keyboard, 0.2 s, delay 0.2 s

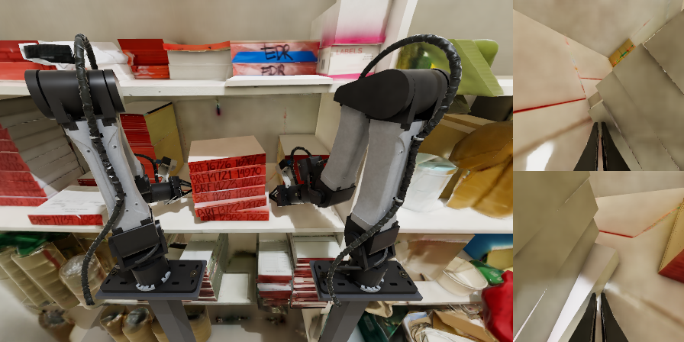R 56 401 530, -62 51 59, 78 32 54, 8. L -220 373 542, 68 30 67, 66 -65 -38, 6. Camera 430, 0 49 87, 100 0 0

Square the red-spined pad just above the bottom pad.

L> d5 r1 w3 e1
